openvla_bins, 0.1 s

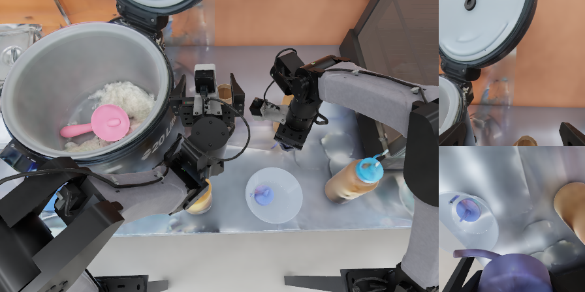R 179 -20 762, 0 43 90, 44 -81 39, 56. L -23 -132 604, -2 -91 42, 100 -3 -2, 92. Camera 885, 2 -40 -92

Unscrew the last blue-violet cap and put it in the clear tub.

128 140 131 126 129 130 44 128 126 127 129 128 128 254
